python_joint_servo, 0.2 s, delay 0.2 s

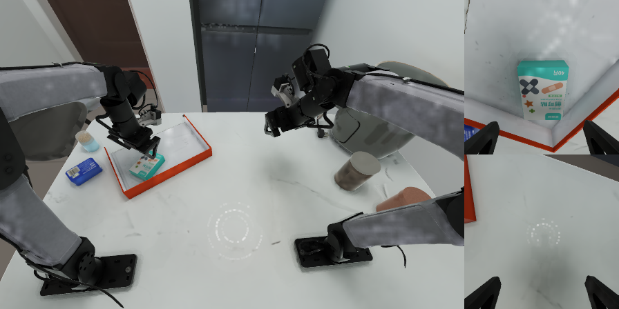R joints 16 80 66 -47 -2 -2, 328 -205 174, 45 18 -87, 33 -94 -2, 91. L joints -14 104 81 -67 0 15, 320 232 95, -1 1 -100, -50 -87 0, 90. Camera -65 -4 568, 59 -9 -80, -9 -99 4
right.servo_j([0.280, 1.390, 1.159, -0.821, -0.033, -0.044])
right.gripper.move(0.091)
left.servo_j([-0.253, 1.815, 1.408, -1.167, 0.005, 0.269])
left.gripper.move(0.090)

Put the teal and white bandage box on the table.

right.servo_j([0.540, 1.732, 1.428, -0.751, 0.086, 0.112])
right.gripper.move(0.092)
left.servo_j([-0.251, 1.849, 1.295, -0.999, 0.010, 0.259])
left.gripper.move(0.091)
